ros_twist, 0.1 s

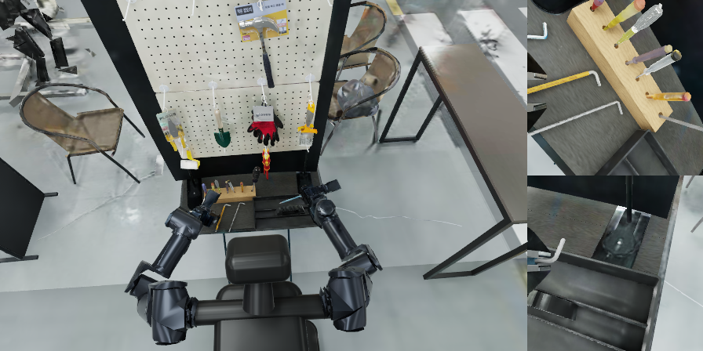R 570 -221 137, 45 13 -88, -85 -26 -47, 7. L 502 196 120, 47 -27 -84, -59 -81 -7, 23. Camera -159 -25 1448, 55 -1 -84, -6 -100 -3

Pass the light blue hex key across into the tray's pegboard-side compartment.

right_twist: {linear: {x: 0.019, y: -0.142, z: -0.081}, angular: {x: -0.04, y: 0.25, z: -0.38}}
right_gripper: {position: 0.000}
left_twist: {linear: {x: 0.017, y: 0.140, z: -0.104}, angular: {x: 0.03, y: 0.19, z: 0.15}}
left_gripper: {position: 0.024}
